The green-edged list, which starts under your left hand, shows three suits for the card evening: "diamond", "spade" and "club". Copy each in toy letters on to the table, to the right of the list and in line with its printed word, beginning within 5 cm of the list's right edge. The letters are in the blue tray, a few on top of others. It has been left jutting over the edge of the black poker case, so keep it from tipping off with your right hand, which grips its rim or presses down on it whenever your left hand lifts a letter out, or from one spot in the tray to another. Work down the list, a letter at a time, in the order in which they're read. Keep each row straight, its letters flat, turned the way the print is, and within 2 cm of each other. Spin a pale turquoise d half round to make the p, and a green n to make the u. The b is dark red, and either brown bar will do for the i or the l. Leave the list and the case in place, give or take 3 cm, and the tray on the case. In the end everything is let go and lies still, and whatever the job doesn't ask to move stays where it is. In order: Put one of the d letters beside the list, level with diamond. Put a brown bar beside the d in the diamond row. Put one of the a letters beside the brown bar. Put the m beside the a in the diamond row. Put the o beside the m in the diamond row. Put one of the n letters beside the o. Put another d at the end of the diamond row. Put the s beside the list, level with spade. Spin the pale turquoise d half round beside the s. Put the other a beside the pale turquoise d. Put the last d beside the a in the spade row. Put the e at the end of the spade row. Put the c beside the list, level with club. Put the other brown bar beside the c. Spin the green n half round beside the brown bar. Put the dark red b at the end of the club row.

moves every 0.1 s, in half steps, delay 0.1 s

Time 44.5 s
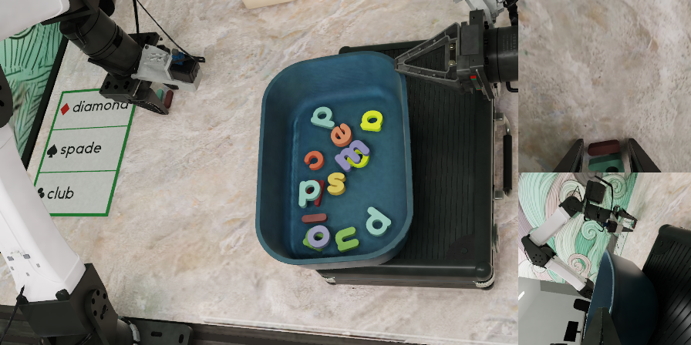C556 R478663364401503516506597523000 L389696392517598494467499406040

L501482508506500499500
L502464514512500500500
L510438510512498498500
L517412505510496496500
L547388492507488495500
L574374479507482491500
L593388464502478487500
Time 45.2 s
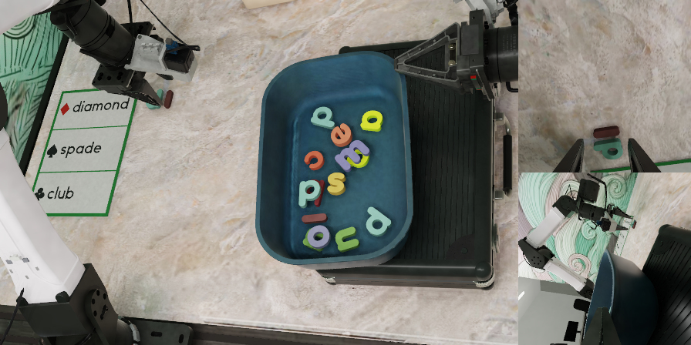C556 R478663364401503516506597523000 L391688392517599496469502405040

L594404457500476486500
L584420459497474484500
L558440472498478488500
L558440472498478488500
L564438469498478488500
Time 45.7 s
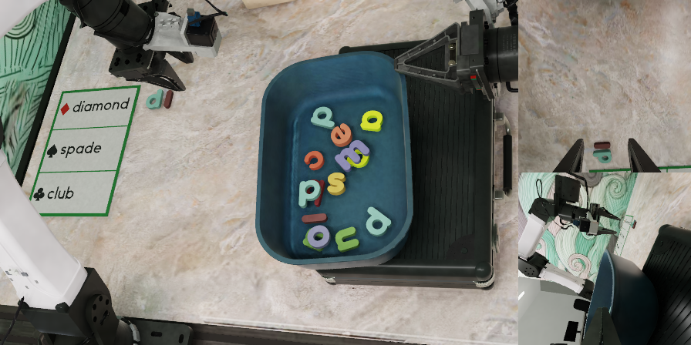C556 R478663364401503516506597523000 L406676386521598497478502402040

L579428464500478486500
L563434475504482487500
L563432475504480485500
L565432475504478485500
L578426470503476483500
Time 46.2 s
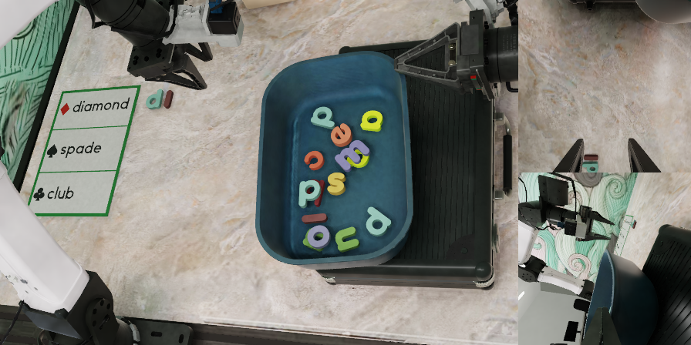C556 R478663364401503516506597523000 L417670381524597497487500401040

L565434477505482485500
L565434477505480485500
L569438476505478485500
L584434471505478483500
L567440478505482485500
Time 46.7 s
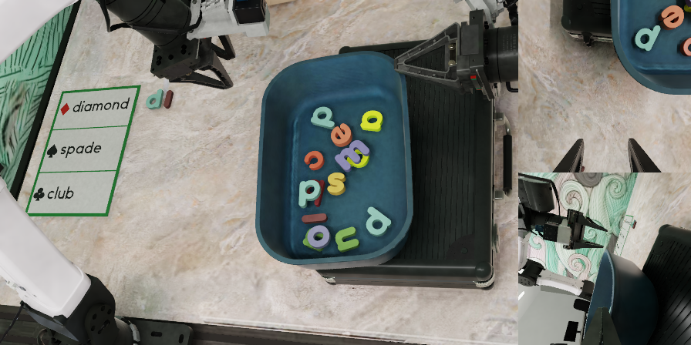C556 R478663364401503516506597523000 L428665375528596498496499400040

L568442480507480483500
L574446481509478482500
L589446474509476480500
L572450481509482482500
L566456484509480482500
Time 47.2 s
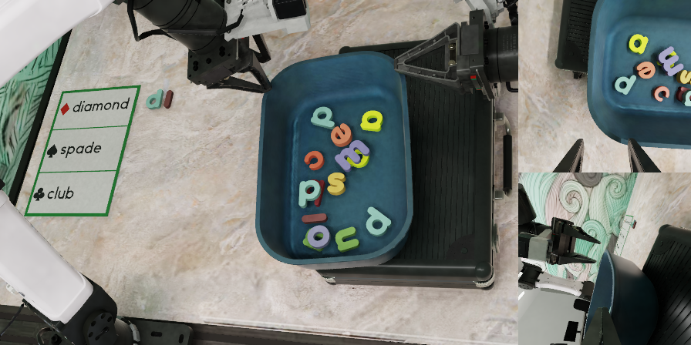C556 R478663364401503516506597523000 L442661368532595499504498400040

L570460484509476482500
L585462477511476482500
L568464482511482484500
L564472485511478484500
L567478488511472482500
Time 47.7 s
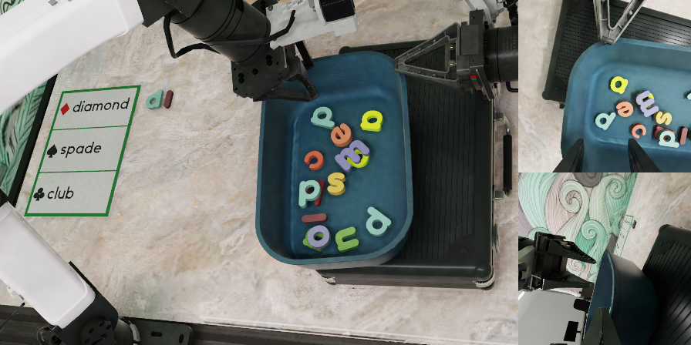C556 R478663364401503516506597523000 L455660362536593502512497401040

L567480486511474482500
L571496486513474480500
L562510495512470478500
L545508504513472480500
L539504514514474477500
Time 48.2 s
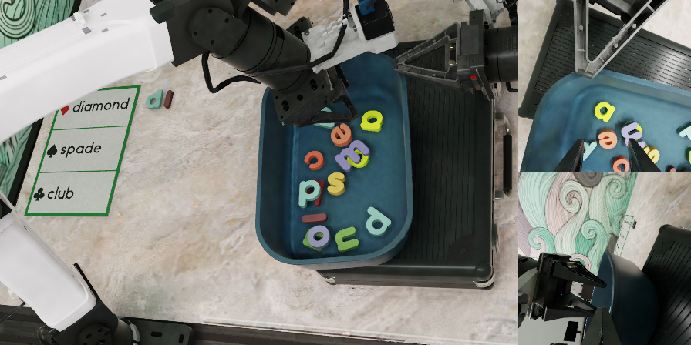C556 R478663364401503516506597523000 L464667356538592506524497403040

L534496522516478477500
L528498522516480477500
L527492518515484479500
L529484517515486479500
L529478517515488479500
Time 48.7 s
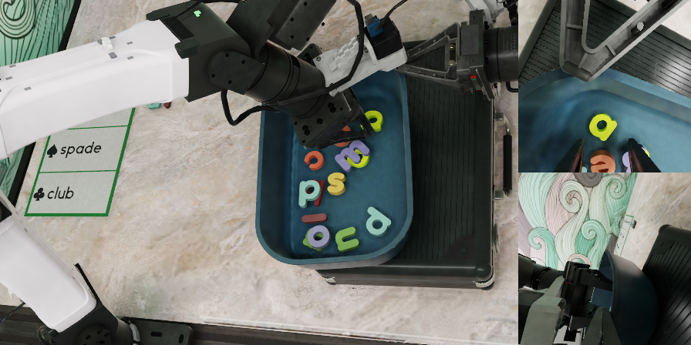C556 R478663364401503516506597523000 L466675356539591512534498406040

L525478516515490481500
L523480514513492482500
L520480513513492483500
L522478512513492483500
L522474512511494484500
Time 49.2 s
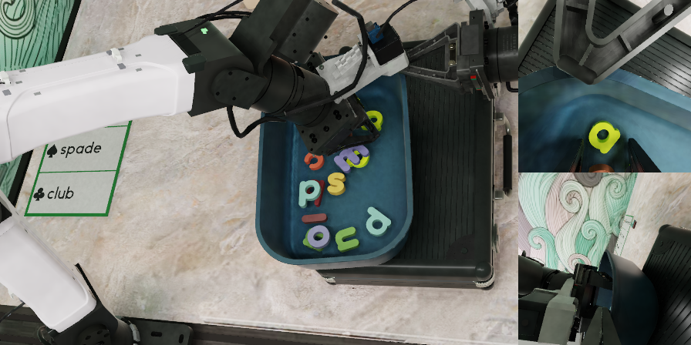C556 R478663364401503516506597523000 L466678357542590515537498407040

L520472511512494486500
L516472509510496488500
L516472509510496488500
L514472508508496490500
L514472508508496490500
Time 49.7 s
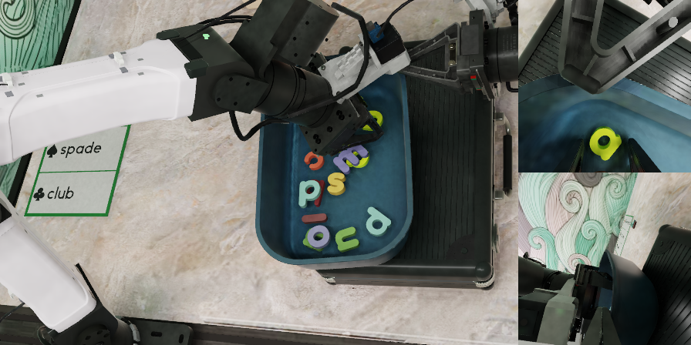C556 R478663364401503516506597523000 L467679358544588517539499408040

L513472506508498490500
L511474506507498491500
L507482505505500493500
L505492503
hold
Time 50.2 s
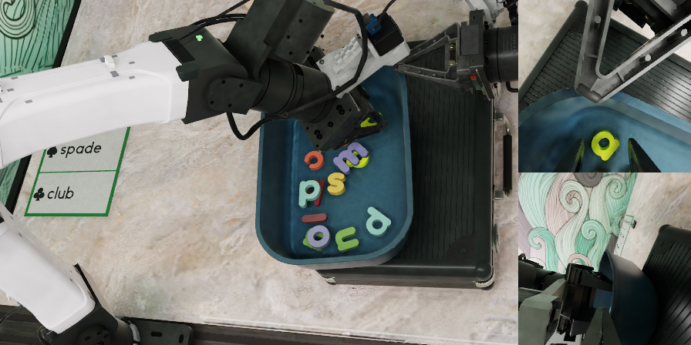C556 R478663364401503516506597523000 L469675358547586521540500408040

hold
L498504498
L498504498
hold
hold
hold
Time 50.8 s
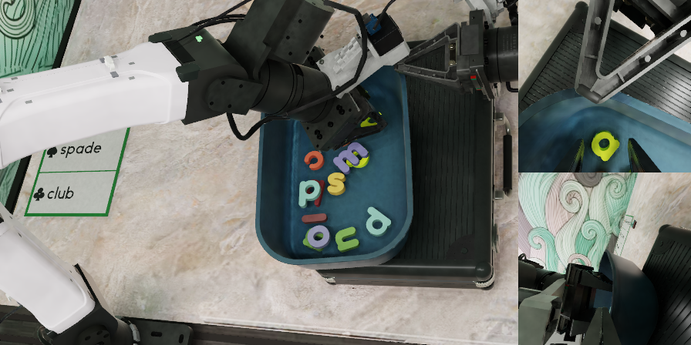C556 R478663364401503516506597523000 L469675358547586521540500408040

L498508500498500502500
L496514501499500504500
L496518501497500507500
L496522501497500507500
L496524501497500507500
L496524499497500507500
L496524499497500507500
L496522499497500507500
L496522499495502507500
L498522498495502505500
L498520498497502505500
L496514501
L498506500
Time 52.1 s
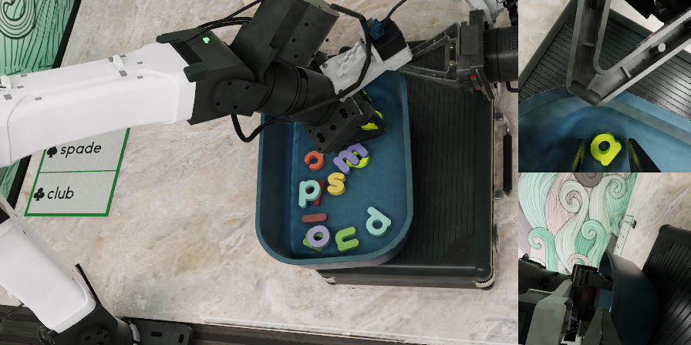C556 R478663364401503516506597523000 L469678358546587520540500408040

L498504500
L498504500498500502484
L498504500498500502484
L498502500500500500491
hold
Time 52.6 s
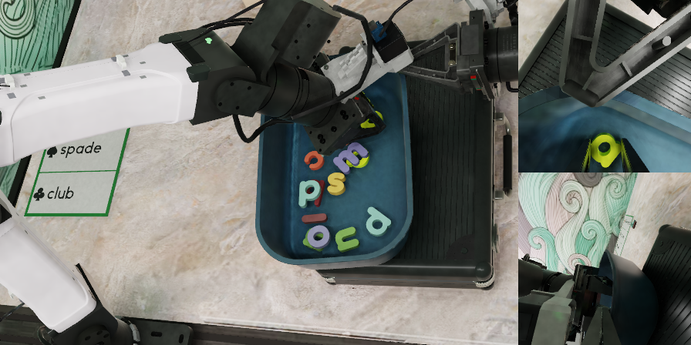C556 R478663364401503516506597523000 L469678358545587520539500408028

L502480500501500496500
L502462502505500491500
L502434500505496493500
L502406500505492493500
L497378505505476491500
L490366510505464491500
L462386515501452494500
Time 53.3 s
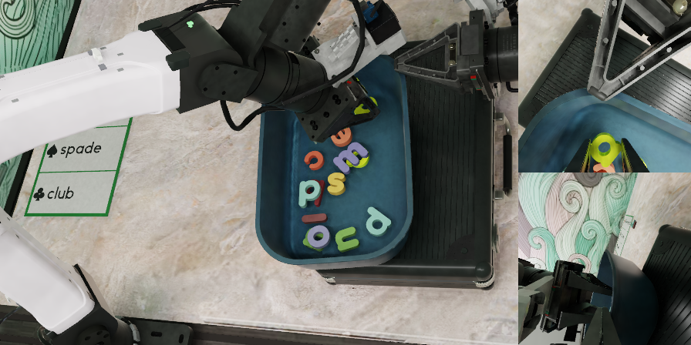C556 R478663364401503516506597523000 L469668359546586523543501410028

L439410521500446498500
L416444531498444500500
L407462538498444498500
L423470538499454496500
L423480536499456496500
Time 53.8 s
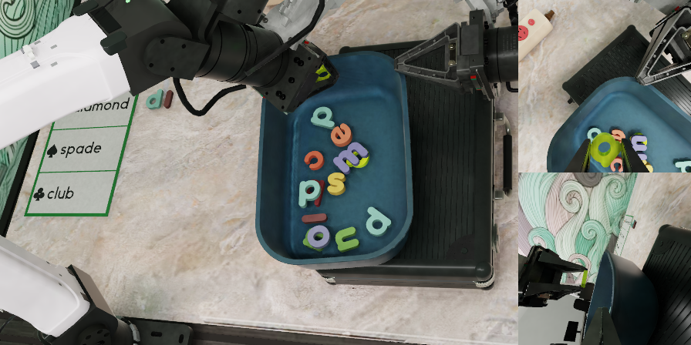C556 R478663364401503516506597523000 L458656364538586535566501425028

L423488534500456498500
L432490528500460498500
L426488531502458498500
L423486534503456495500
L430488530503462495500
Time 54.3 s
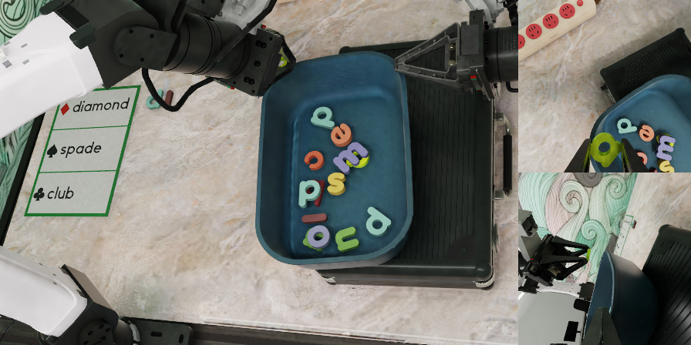C556 R478663364401503516506597523000 L446656371528587541582500443028

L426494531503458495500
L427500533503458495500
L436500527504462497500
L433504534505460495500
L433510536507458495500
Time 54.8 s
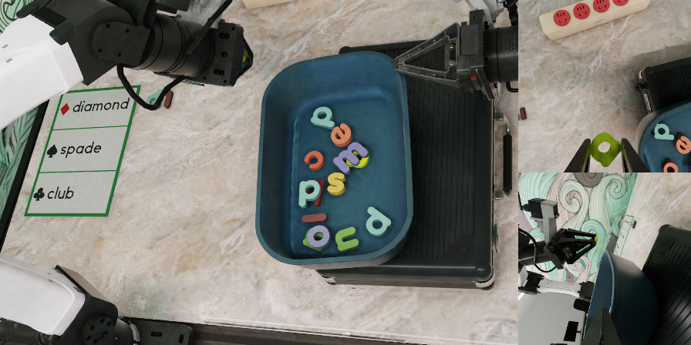C556 R478663364401503516506597523000 L432659377517588545593501463028

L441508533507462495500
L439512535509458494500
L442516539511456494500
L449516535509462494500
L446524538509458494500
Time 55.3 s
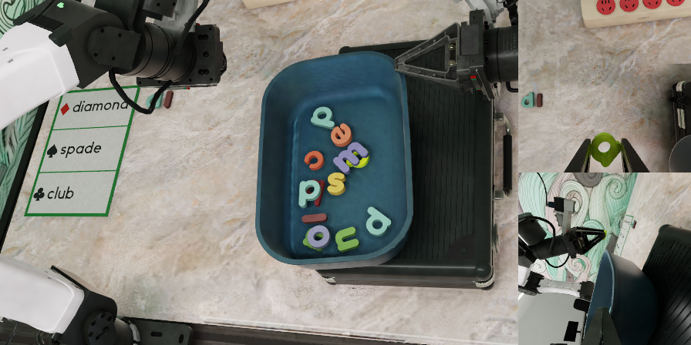C556 R478663364401503516506597523000 L420665381507588547599501485028

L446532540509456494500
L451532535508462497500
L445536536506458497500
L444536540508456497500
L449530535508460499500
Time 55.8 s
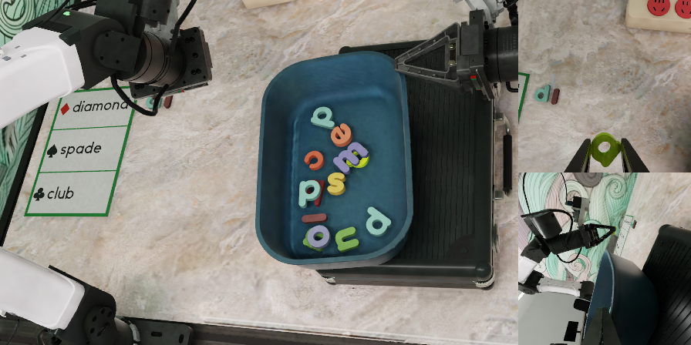C556 R478663364401503516506597523000 L411672387497588548600500507028

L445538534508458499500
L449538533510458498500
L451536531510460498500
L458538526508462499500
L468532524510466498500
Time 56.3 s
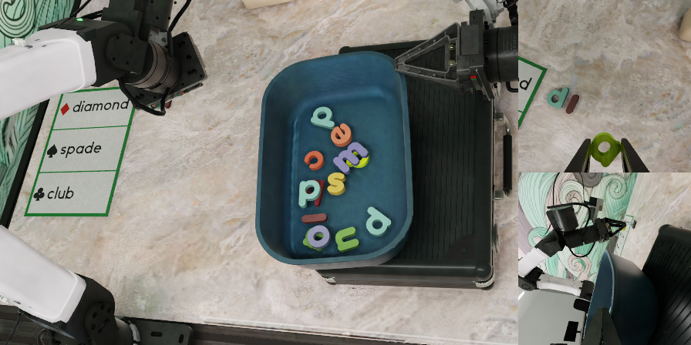C556 R478663364401503516506597523000 L401682391486588545596500529028

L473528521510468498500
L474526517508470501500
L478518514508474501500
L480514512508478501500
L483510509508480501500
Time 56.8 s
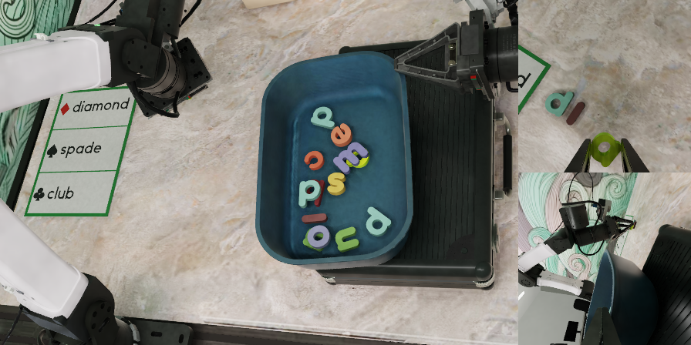C556 R478663364401503516506597523000 L398689394481588544591499542027

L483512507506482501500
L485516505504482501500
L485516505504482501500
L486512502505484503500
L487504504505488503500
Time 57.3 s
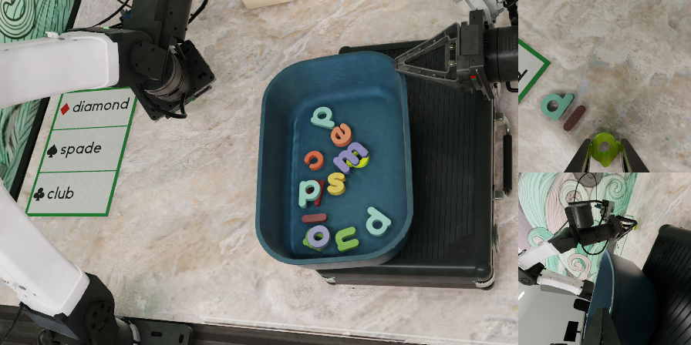C556 R478663364401503516506597523000 L397692394478588543588498548027

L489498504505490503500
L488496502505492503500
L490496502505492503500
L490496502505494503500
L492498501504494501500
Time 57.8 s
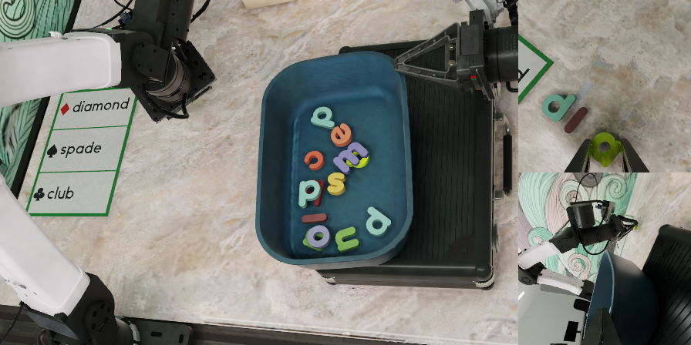C556 R478663364401503516506597523000 L397692395477587543586498550027

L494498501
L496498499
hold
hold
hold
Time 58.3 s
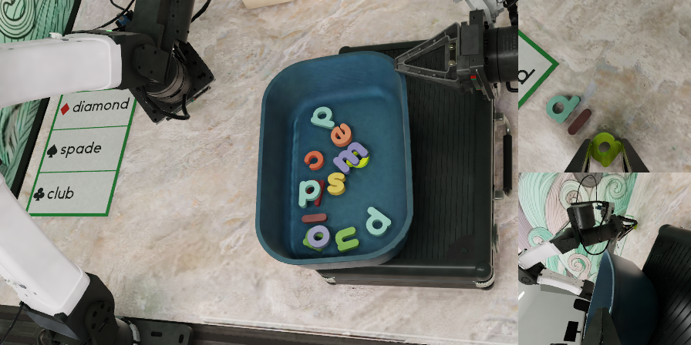C556 R478663364401503516506597523000 L396693395475586544585498552027

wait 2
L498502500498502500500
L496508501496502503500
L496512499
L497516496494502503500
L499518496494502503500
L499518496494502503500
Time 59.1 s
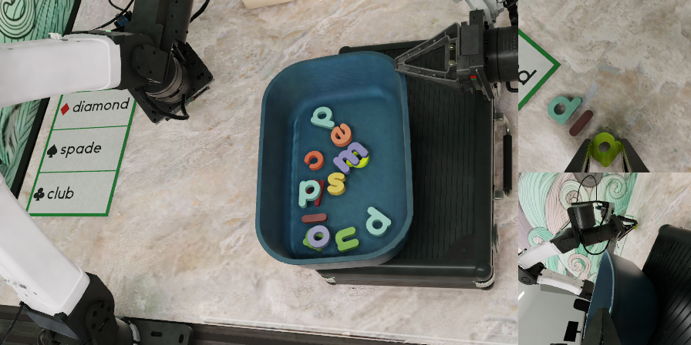C556 R478663364401503516506597523000 L395693395475586544585498553027

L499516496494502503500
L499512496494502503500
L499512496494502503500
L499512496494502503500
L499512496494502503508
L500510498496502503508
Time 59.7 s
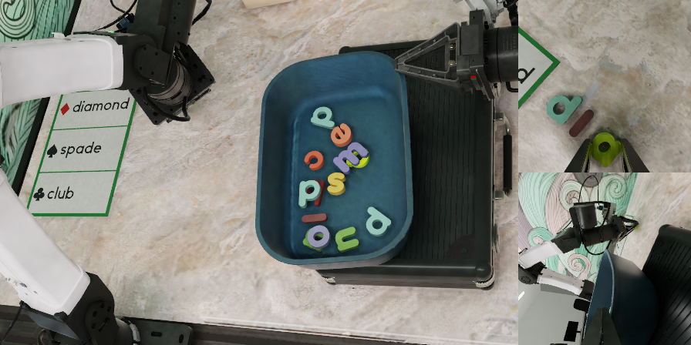C556 R478663364401503516506597523000 L395694394474587542585500553028

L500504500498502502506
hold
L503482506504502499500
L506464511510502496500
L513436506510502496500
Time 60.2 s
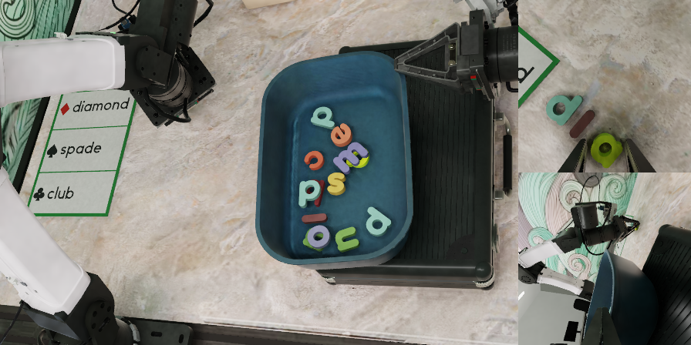C556 R478663364401503516506597523000 L395695394474587542585501552035

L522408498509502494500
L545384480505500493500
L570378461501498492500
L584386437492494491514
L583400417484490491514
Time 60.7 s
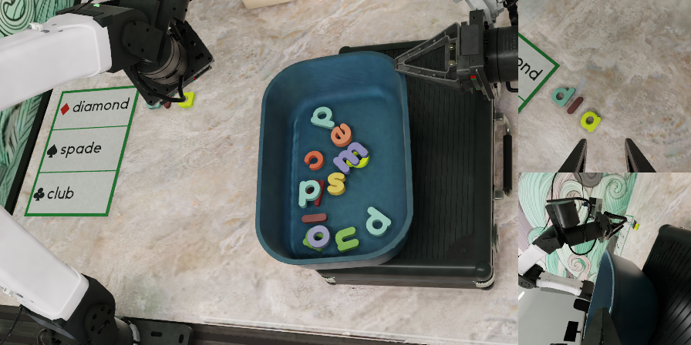C556 R478663364401503516506597523000 L403679393477586545587497550038

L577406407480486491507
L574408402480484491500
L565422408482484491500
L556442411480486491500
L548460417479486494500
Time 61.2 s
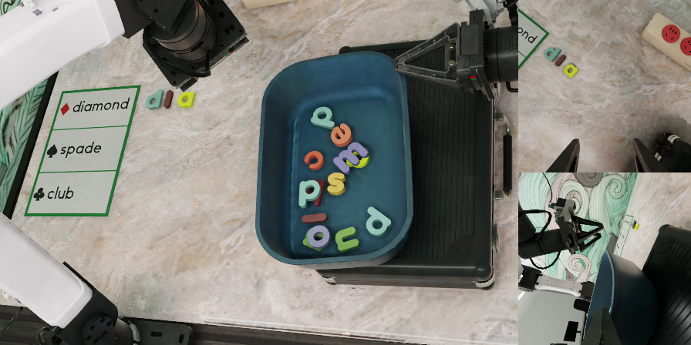C556 R478663364401503516506597523000 L422660381482590540586495551048

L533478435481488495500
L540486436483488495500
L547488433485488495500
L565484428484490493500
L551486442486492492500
